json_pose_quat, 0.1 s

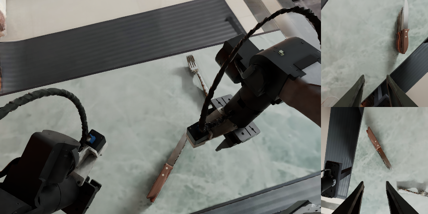R 233 -190 179, -9 38 -92, 98 21 -1, 48. L 223 100 169, 25 -26 -93, -74 -67 -1, 48. Camera 91 -22 701, 43 -13 -89, -29 -96 0
{"right": {"position": [0.233, -0.190, 0.179], "rotation": [0.158, -0.616, -0.762, -0.121], "gripper": 0.048}, "left": {"position": [0.223, 0.100, 0.169], "rotation": [0.070, 0.899, -0.398, 0.169], "gripper": 0.048}}

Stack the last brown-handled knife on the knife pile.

{"right": {"position": [0.233, -0.191, 0.191], "rotation": [0.149, -0.618, -0.761, -0.132]}, "left": {"position": [0.222, 0.100, 0.169], "rotation": [0.070, 0.899, -0.398, 0.168]}}
